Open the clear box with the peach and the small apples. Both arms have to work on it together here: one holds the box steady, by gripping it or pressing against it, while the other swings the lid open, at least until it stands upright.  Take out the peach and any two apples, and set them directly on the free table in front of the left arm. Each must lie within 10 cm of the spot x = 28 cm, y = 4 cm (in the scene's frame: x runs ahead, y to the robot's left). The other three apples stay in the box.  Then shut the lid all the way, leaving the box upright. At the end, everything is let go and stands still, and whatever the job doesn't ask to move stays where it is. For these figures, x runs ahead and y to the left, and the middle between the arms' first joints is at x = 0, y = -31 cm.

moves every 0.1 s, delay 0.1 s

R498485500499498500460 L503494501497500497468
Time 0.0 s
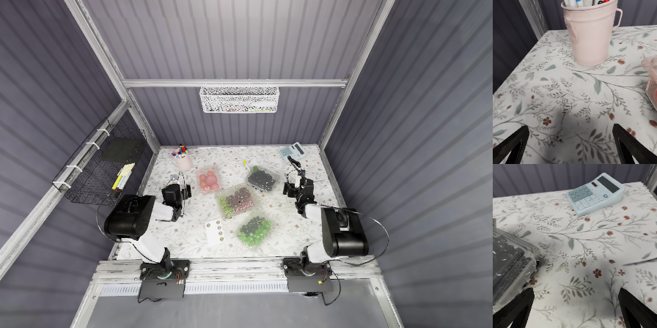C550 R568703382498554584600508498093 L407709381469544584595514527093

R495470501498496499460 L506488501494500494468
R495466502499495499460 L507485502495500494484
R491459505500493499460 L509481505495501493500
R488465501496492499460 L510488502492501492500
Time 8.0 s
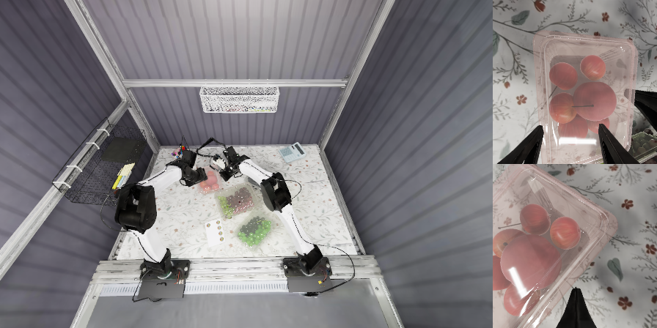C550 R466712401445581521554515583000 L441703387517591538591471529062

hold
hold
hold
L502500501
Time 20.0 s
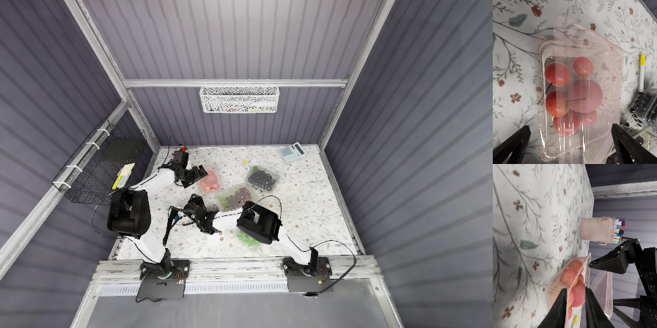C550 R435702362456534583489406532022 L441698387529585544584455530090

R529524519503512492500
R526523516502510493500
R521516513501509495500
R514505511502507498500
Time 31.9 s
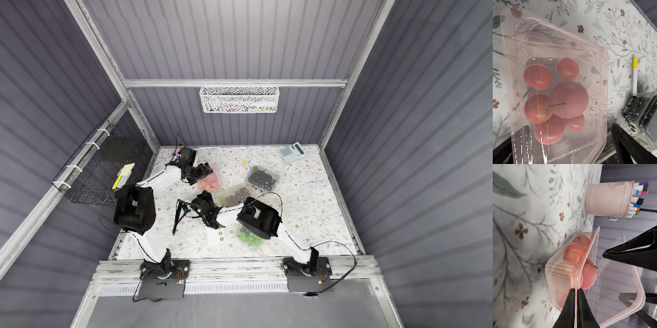C550 R446708372471534589488406532004 L448694392529584547584455529090

L520465504500499503500
L524469503500497505500
L528476504504493510500
L529481506507490514500
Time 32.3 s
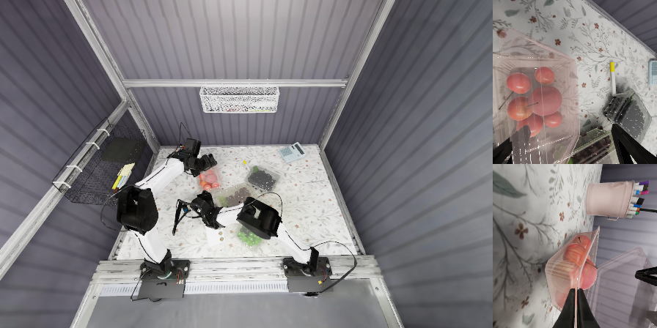C550 R446708372471534589488406532004 L457682395526582551586456526090

L529487508509489517500
L528489512511488518500
L516491513510488515500
L515494514511488515500
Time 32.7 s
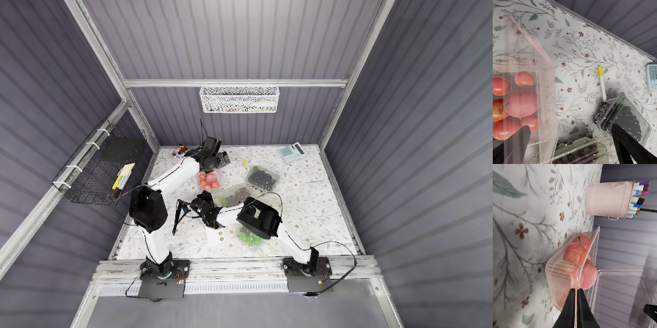C550 R446708372471534589488406532004 L472678397512579560591467526090

L518495515512488516500
L516495515511489514500
L521498514508492514500
L522499514505493514500
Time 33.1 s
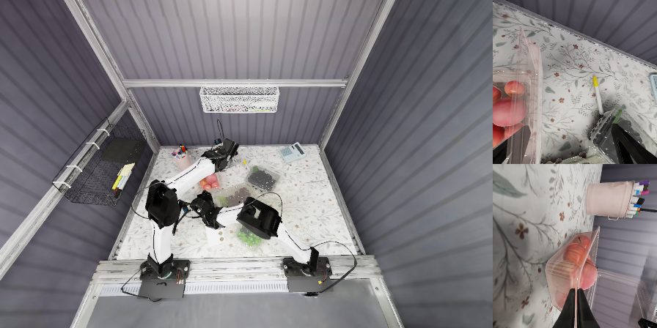C550 R446708372471534589488406532004 L482679401498574568593477528090

L516499513503493512500
L498484504501494509500
L479467494499495507500
L462465495496502504500
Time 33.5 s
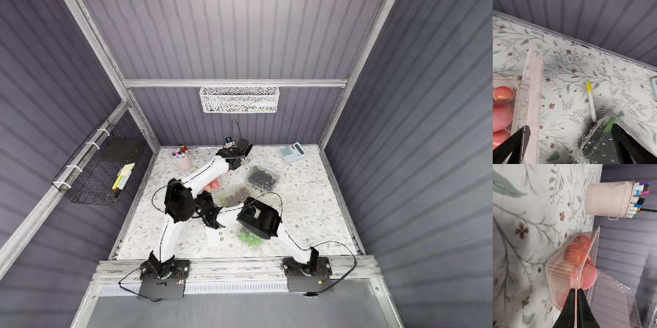C550 R446708372471534589488406532004 L488676404491572569594483529090

L451473498493508503500
L442489498489514503500
L444495498488518502500
L462496496490518500500
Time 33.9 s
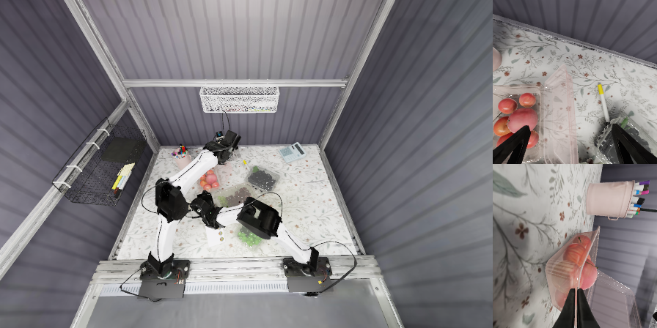C550 R446708372471534589488406532004 L471673406494578563596488525090

L474504495489518500461
L476512494487518500461
L482513492488515501480
L480523492485513502500
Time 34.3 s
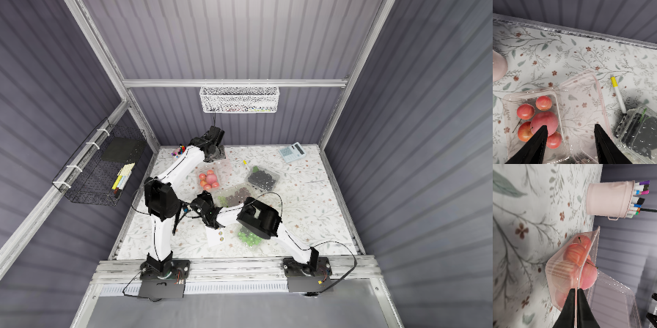C550 R446708372471534589488406532004 L463675407503583555599489512052

L479532492483511503500
L481538493482510503500
L480542494481509504500
L481537494483508503500
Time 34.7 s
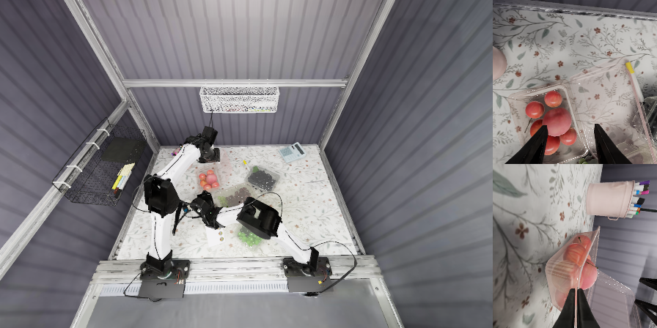C550 R446708372471534589488406532004 L457685406504591541600493506052

L483529494485508503500
L485523494487507502500
L489515494491505501500
L491513493492504501500
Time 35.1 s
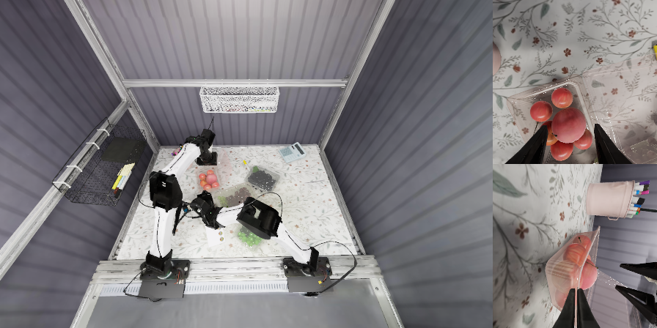C550 R446708372471534589488406532004 L452694407503595530600497501052

L491512493492504501500
L491513494492503501500
L490513495492502501500
L490512495493502501500
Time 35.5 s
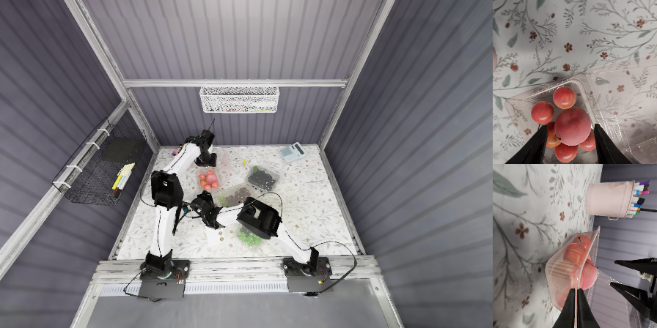C550 R446708372471534589488406532004 L451697406502597526600498498052

L491510495493502501500
L492510495494502500500
L492508495494502500500
L493506494495501500500
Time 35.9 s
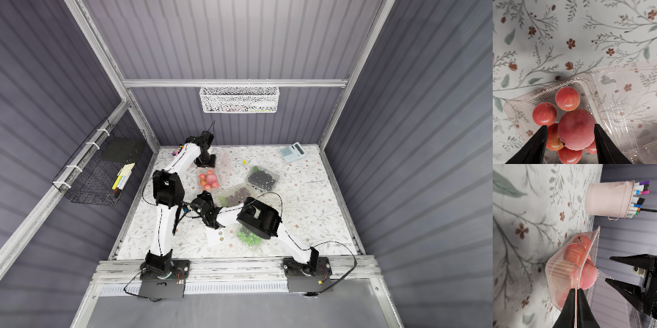C550 R446708372471534589488406532004 L450699406502597523600499497052

L494504495496501500500
L495503495496500500500
L496503495496500500500
L496503495496500500500
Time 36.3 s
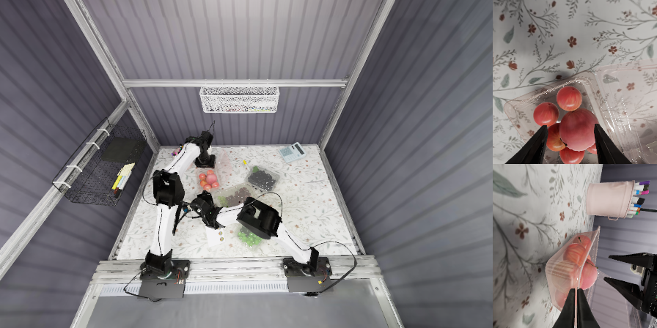C550 R446708372471534589488406532004 L449700406502598521600499496052

L496503496
L497502497
L499500499
hold
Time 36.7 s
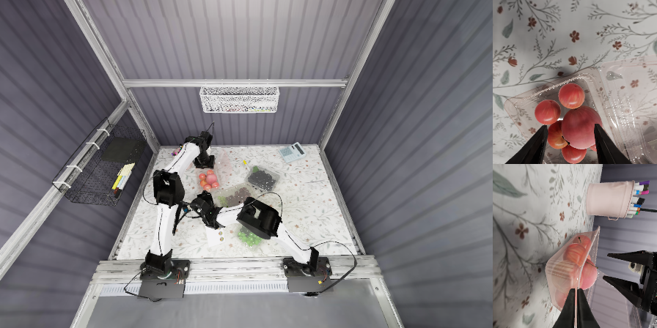C550 R446708372471534589488406532004 L448700405502598518600499497052

hold
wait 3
L499511501499500500500
L497522502498500500500
L497529503
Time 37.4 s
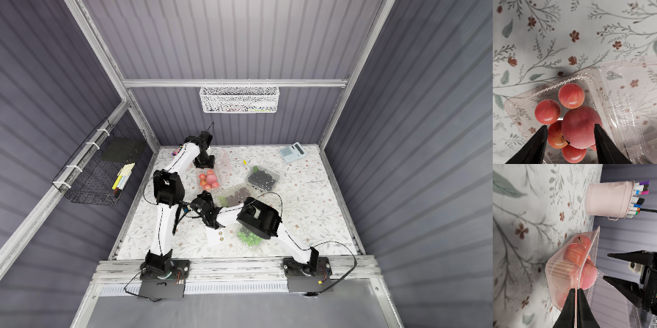C550 R446708372471534589488406532004 L448701405502598518600499496052

L497533503497499501500
L498525503
L499520504
L499516503
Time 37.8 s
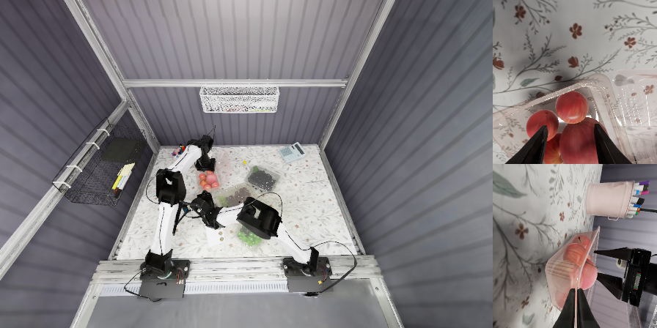C550 R446708372471534589488406532004 L448709406501599515600499496052

L499516503
L499515501
L499515501
L499515501
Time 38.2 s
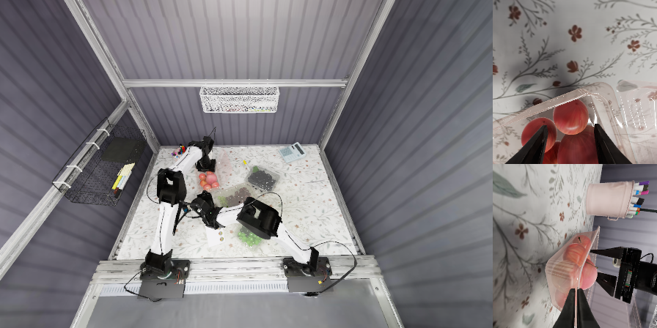C550 R446708372471534589488406532004 L448712407502599516600499496052

L499516501
L499517501
L498516500
L498513499
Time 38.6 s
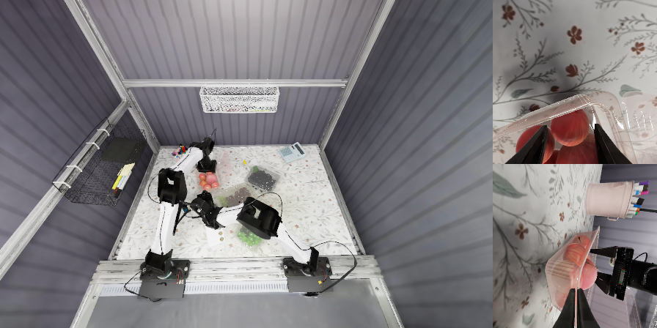C550 R446708372471534589488406532004 L448714408502599516600499496052

L498509498
L498507498
L498506498
L498506498
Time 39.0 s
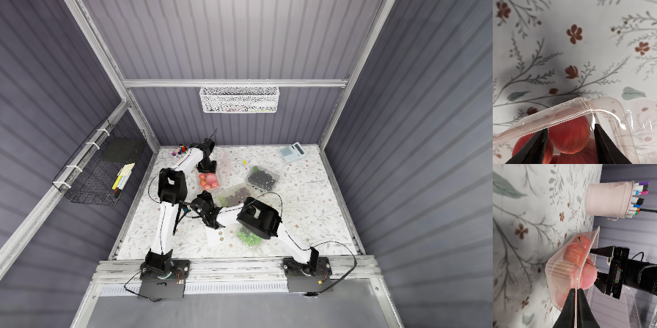C550 R446708372471534589488406532004 L448716408502599516600499496052

L498504498
L499502500
hold
hold
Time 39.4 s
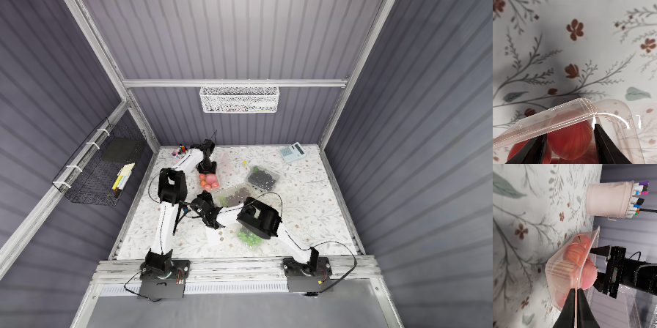C550 R446708372471534589488406532004 L448717407502599515600499496052

hold
L500500500500500500495
L500500500500500500495
L500500500500500500493
L500500500500500500493
L500500499500500500493
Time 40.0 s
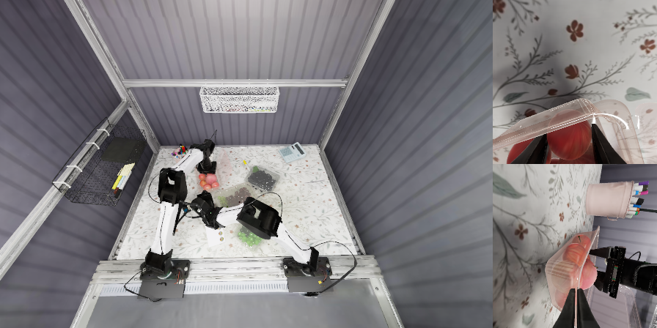C550 R446708372471534589488406532004 L448717407502599516600499496044

L499500499500500500493
L500500499500500500493
L500499498499500500493
L499499498499500500493
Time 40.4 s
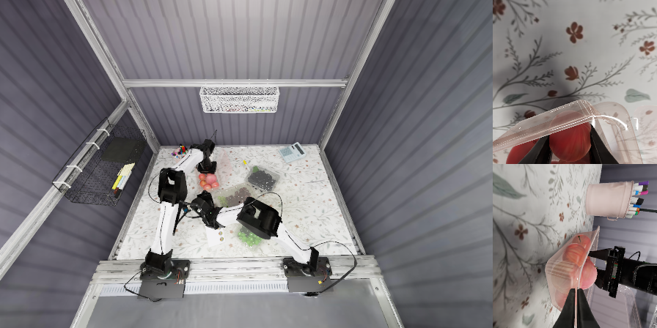C550 R446708372471534589488406532004 L448717408502599516600499496036

L499499499499500500493
L499499499500500500495
L499499499500500500506
L499485498
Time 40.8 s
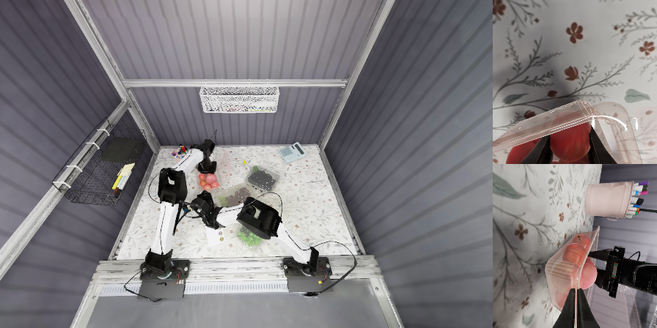C550 R446708372471534589488406532004 L448717408502599516600499496034

L499471497
L499453496502500499500
L500440497506500498500
L491442489507499499500
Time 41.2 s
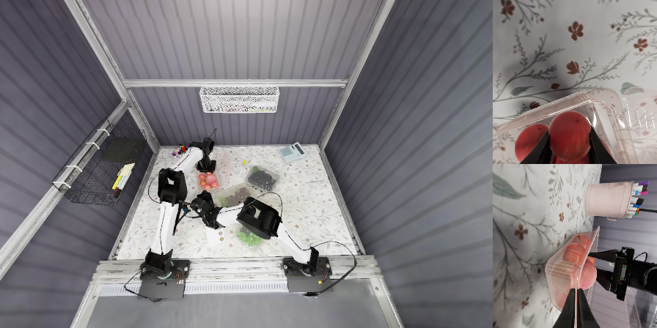C550 R446708372471534589488406532004 L448712406501599514600499497034

L483443481507497499500
L479450478507496499500
L475463477506496499500
L473475476504496500500
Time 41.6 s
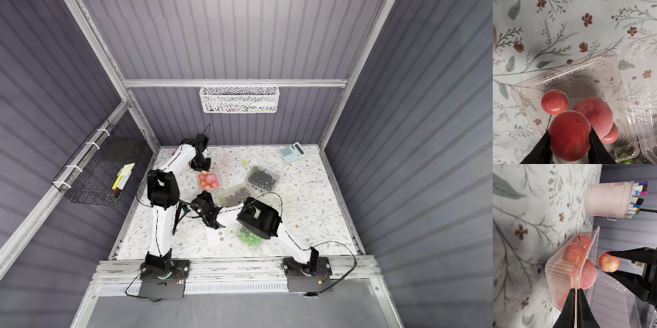C550 R446708372471534589488406532004 L442699398501599516600499500034

L472481475503496501500
L481482486505497501500
L481480487506497501500
L479479484506498501500
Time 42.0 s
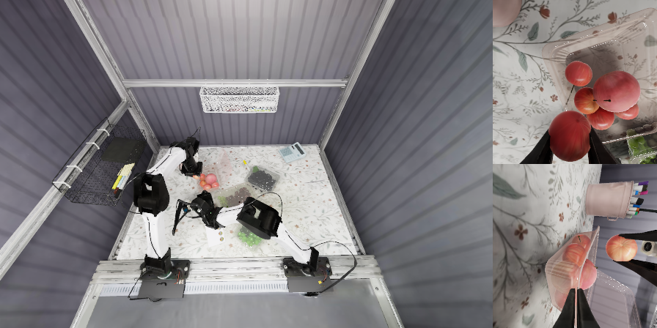C550 R446708372471534589488406532004 L434698389500599512600499506034

L473480477505497502500
L478480485506498502500
L478481484506498502500
L478484481505498502500
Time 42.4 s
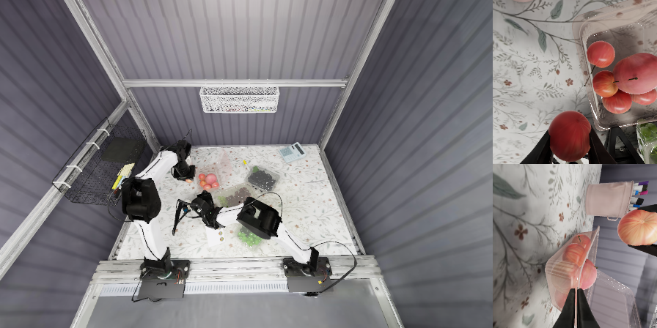C550 R446708372471534589488406532004 L426695381499599512599500511034

L473486473503497503500
L478485482504498503500
L479485482504499503500
L478489478503500503500
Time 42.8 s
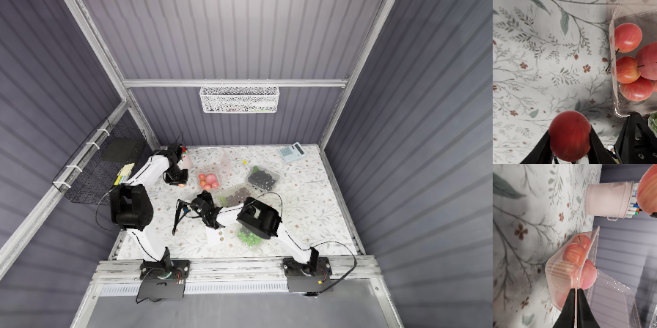C550 R446708372471534589488406532004 L419694373497599512599501516034

L473491470502499503500
L479490479503500503500
L480490479504500503500
L480493476503500503500
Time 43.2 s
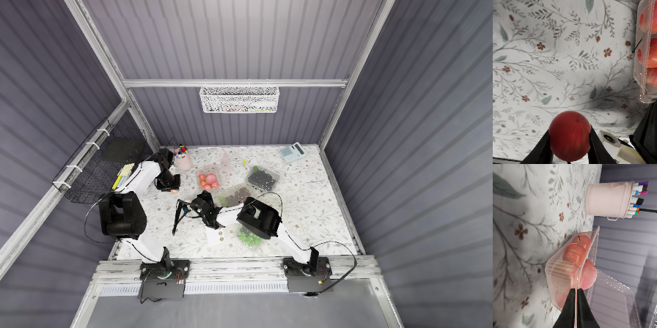C550 R446708372471534589488406532004 L412693364496599510598502520034

L476496468501498503500
L480493479503499503500
L485498478503500503500
L487504474502500503500
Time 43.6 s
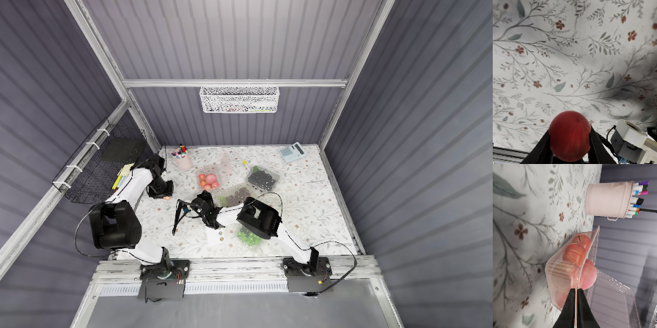C550 R446708372471534589488406532004 L405694354494600508597503525034

L485510466501499504500
L487504479503500504500
L491509484504501504500
L493516485504501504500
